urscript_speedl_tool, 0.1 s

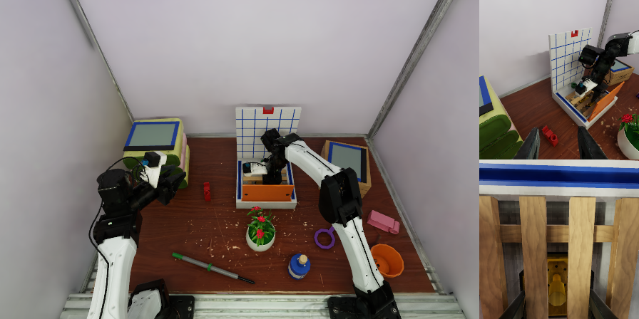R 93 829 557, -25 97 1, 0 -1 100, 54. L -190 576 423, 59 21 78, 80 0 -60, 37. Camera 883, -1 78 63, 100 1 0

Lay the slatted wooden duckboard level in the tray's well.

speedl(in_tool([0.005, 0.002, -0.019, 0.00, 0.00, 0.00]), a=5) # right
rq_move(133) # right
speedl(in_tool([-0.117, 0.076, -0.001, -0.23, -0.36, 0.31]), a=5) # left
rq_move(144) # left
